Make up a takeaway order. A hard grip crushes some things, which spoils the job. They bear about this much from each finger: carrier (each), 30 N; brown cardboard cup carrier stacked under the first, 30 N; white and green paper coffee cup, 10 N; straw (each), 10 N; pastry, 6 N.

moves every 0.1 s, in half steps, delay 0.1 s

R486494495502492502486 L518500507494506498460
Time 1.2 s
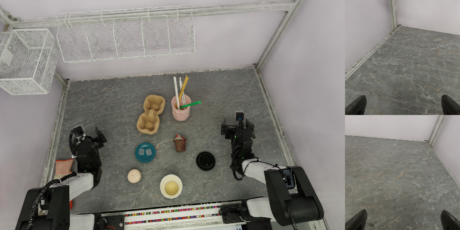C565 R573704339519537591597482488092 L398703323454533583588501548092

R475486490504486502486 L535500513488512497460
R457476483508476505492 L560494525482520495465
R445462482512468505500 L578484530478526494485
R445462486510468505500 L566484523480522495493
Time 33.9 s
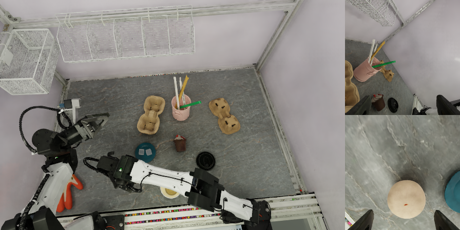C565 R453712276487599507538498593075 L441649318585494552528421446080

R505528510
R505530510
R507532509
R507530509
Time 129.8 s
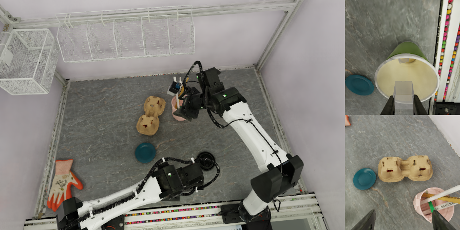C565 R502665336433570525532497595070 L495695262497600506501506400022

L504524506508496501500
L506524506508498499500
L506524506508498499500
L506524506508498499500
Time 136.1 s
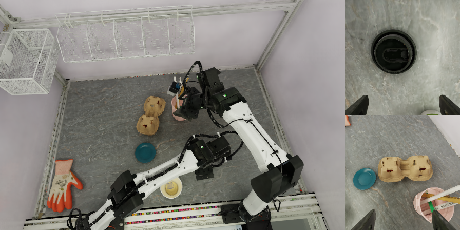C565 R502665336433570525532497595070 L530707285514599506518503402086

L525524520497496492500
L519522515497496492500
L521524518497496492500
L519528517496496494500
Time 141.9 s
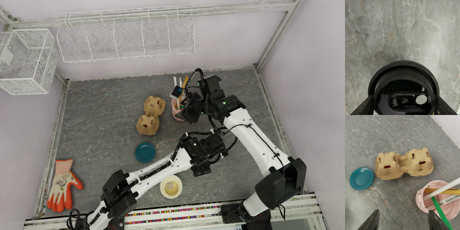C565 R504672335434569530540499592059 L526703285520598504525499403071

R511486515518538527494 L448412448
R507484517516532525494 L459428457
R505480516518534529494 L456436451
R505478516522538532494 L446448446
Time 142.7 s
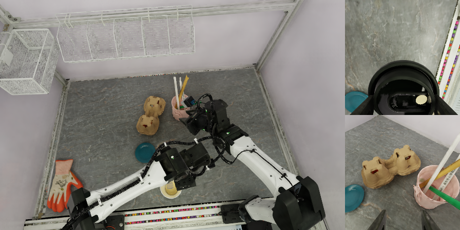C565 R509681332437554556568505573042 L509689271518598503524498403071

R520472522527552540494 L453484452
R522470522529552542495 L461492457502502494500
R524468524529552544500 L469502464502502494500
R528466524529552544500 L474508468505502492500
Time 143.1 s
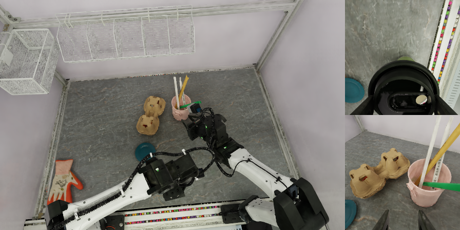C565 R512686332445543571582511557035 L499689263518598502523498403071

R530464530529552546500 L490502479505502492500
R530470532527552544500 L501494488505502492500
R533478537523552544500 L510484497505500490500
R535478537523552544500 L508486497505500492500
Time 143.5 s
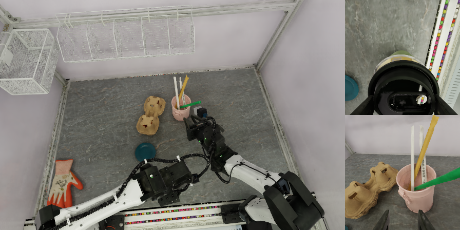C565 R515687335456528585590521539035 L496691260518598502523498403071

R537472539525550542500 L506486496502502494500
R536470535523546540500 L504486494502502494500
R534470529522540534500 L502486496
R527468518518528527500 L502490496
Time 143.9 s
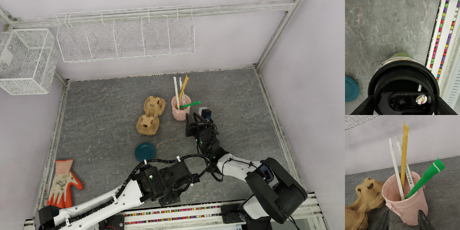C565 R518689340472518594592532522035 L497691260519598503523499403071

R521470514516522523500 L500496498
R519474511514520521500
R517484511513518519500
R517488513513518517500
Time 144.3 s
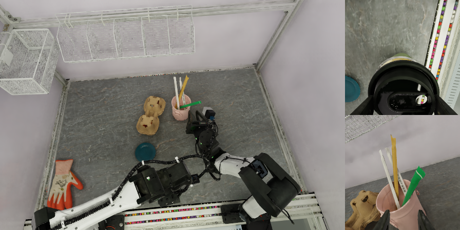C565 R521688342480512597591538514035 L497689260521598504523499403071

R517488513513518517500
R513482511511514515500
R510476507511512513500
R506472504511508511500
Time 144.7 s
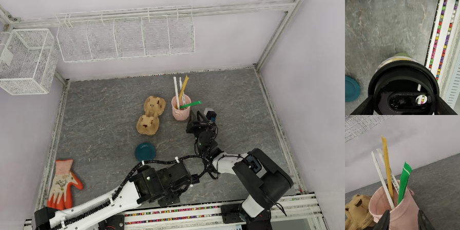C565 R523690343485511598591541509035 L497689260521598504523499403071

R504474504511506511500
R502478504509506509500
R502480504507506509500
R502484504506504506500
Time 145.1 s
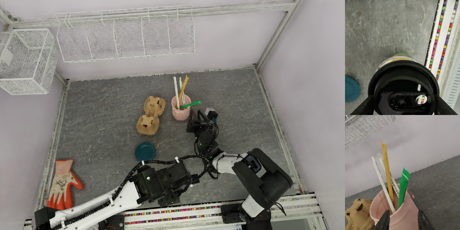C565 R524688343487508599590543509035 L497689260521598504523499403071

R500488502504502504500
R500494500
hold
hold
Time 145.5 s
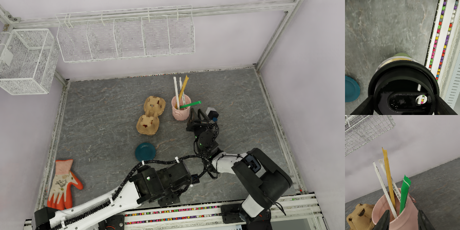C565 R524687344488505599589545508035 L497689260521598504523499403071

hold
L497504508
L493506516
L495510514
L495512510
L500516506
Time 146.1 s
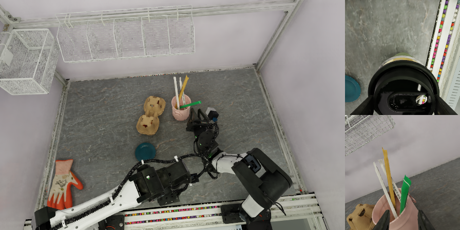C565 R524687344488505599589545508035 L496690261521598504523499403071

L502518504
L502518506
L502514506
L504516506
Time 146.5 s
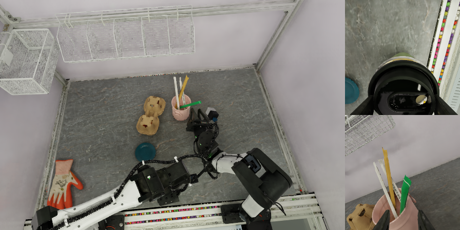C565 R524687344488505599589545508035 L496693261520598504523499403071

L504516506
L502514506
L502510506
L502504506
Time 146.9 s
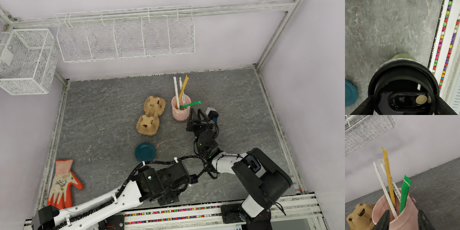C565 R524687344488505599589545508035 L496695261521598504522500403071

L502502506
L500504504
L500504504
L500504504
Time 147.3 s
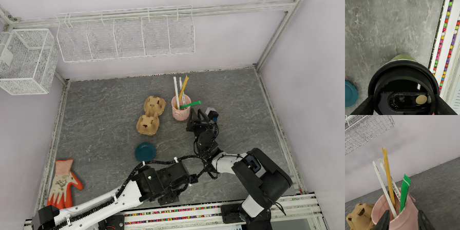C565 R524687344488506599589545508035 L496695261521598505522500403071

hold
hold
hold
hold
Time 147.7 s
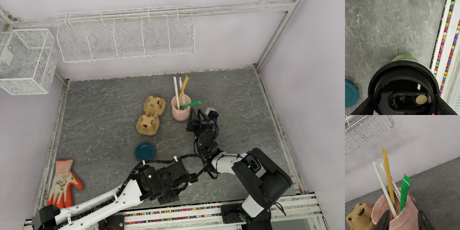C565 R524687344488506599589545508035 L496695262521598505522500403071

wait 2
R504498504504496498500
R509496509506494498500
R511494513508490497500
R513494513510488495500
R509500517508490495500
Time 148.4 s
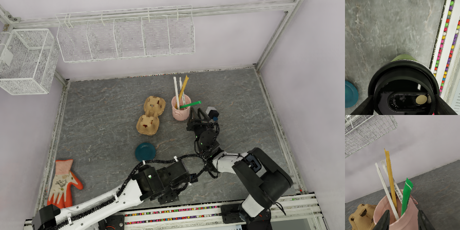C565 R524685345485504599588545511035 L496695262521598504522500402071

R501506516504492494500
R494510524502494494500
R494504530
R497506534
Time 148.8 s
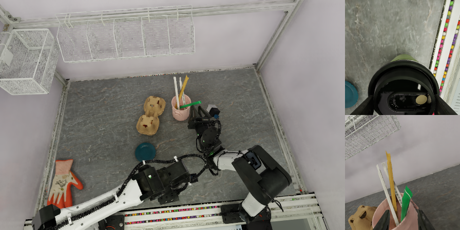C565 R524685347482501598588544515035 L496696262521598504522499402071

R502510528
R503516520
R503516518
R501518520496500494500
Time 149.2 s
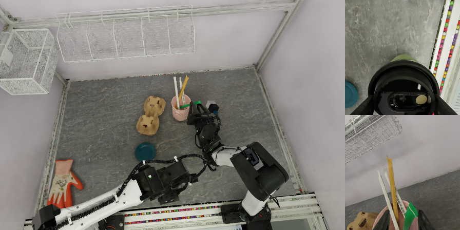C565 R523683351482499598588545517035 L496696262521598504522499402071

R502520524496500494500
R502520524496500494500
R505522516496500494500
R505522510496500494500
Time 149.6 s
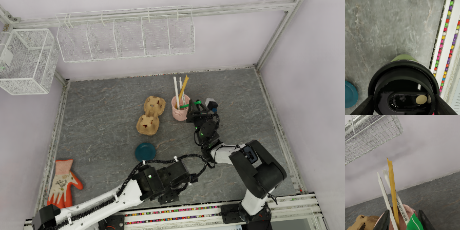C565 R522683354482499598588545517035 L496696262521598504522499402071

R506522506496500494500
R506520506496500494500
R508520507496500494473
R508520507496500494473
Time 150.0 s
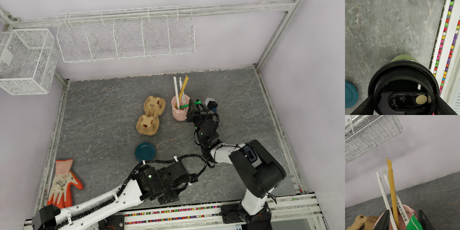C565 R522683354482499598588545516028 L496696262521598504522499402071

R506518504496500496486
R502512502
R502510500
R502510500
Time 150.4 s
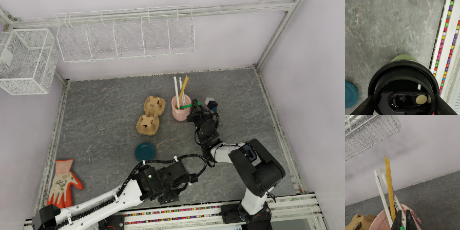C565 R523685355482500598588544516006 L496696262521598504522499402071

R502510500
R502510500
R502508500
R500508500
R500508500
R500508500
R500508500
R500508500
R500508500
R500506500
R500506500
R500506500
R500506500
R500506500
R500506500
R500506500
R500506498
R500504498
R500504498
R500504498
R500504498
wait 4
R504496498496496496500 L500500500500498500520
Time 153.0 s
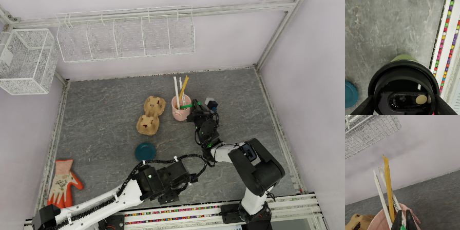C565 R523685355482501598589543516006 L496696262521598504522499402071

R506488498491492491500 L500500500500498500520
R506478498487490487500 L500500500500500500512
R508470499487488487500
R508460501489488487500 L503482490
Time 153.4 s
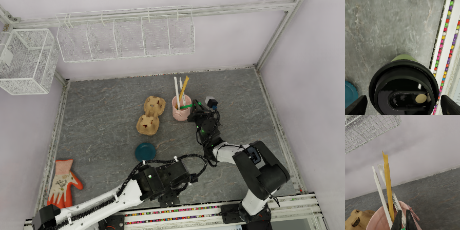C565 R523685355479507598590541516006 L496696262521598504522499402090

R504450502491486487500 L507466482
R502440502493486487500 L508448477
R500434502495484488500 L508434475500500496500
R498428502497486490500 L488426479501496490500
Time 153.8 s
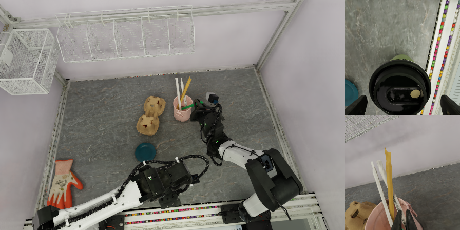C565 R525684355475519595592536517006 L498691260522598504522499402090

R498420504499486492500 L467418486501492482500
R498420504504488496500 L461420487503492480500
R498414506506488498500 L457410489504492474500
R498406506510490501500 L453414490504490474500
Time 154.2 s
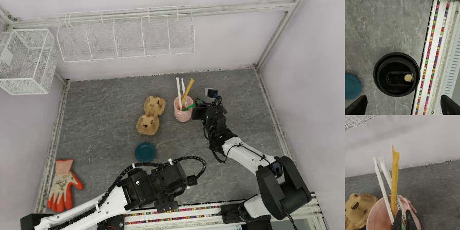C565 R525682355471531591593531519006 L495681258529596506524499403090

R497398508512490501500 L448418492502490474500
R497388508512490503500 L449414488502490472500
R497376512514490503500 L451412486502492470500
R495370512518490505500 L455412485502492470500
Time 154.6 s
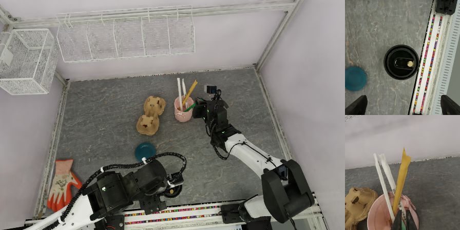C565 R525681355469539587594527521006 L488670258540591510529498404090

R495368510520490505500 L457406485502492468500
R497370508518490507500 L457402487504492468500
R497370510518492507500 L457402485504492468500
R501360512519492507500 L471430486504496476500
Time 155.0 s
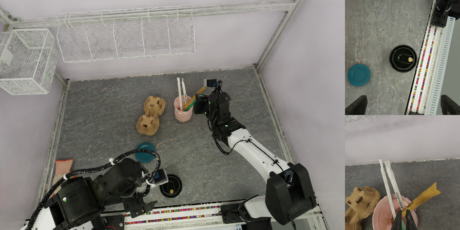C565 R525675356468544584594525523006 L481657258552584515535495406090

R503356510521492508500 L485458485501502486500
R505358508521492510500 L495480488501504492500
R506364506523494510500 L499486492500504494500
R506368504523494510500 L500484496502502494500
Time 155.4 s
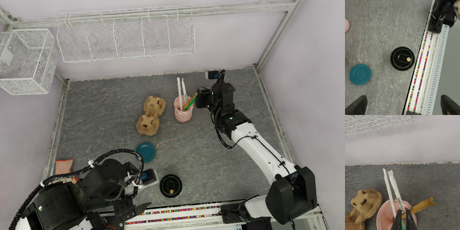C565 R526667358467547582594524524006 L478652257556581516536493407090

R506370502525494510500 L500484496502502494500
R506366502525496512500 L500484498502502494500
R508364503527496512500 L500486498502502494500
R504364494529492512500 L500490498
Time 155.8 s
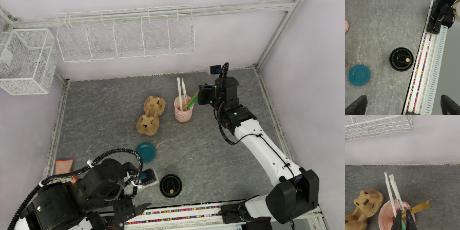C565 R527662358466549581594524525006 L478651256558580515536492407090

R501364484531488510500 L500494498
R494370467533482511500 L500496500
R485370453535478511500
R478372444537474511500
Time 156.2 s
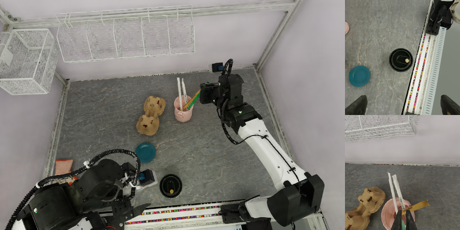C565 R528657356463549579593523529006 L478650256559579515535492407090

R473388436535472511500
R469408428531470508500
R466420421529468508500
R459422411529464508500
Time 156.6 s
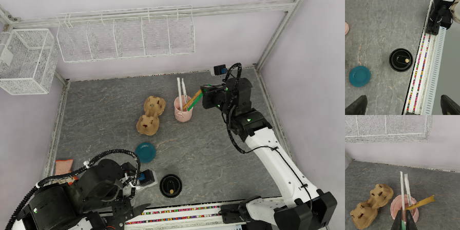C565 R526651348455544577589522540006 L478650256559579515535492407090

R457418405531462508500
R457416401533460511500
R457418401533460511500
R459424401531460508500
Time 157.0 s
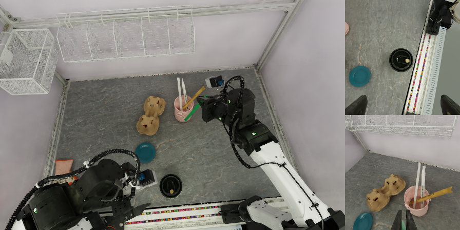C565 R521649334443542571582519555006 L478650256559579516535492407090

R459428399531460508500
R468432423529468510500
R470436422527468510500
R468436419527466510500
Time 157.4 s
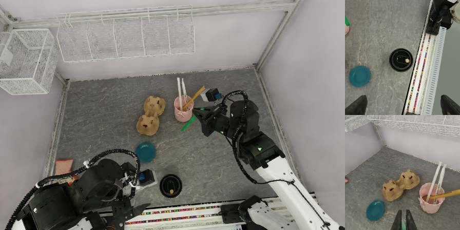C565 R517646321432539562572516568006 L478650256559579516535492407090

R465438403527462508500
R474436424527470510500
R474438422527470512500
R474442418525468512500
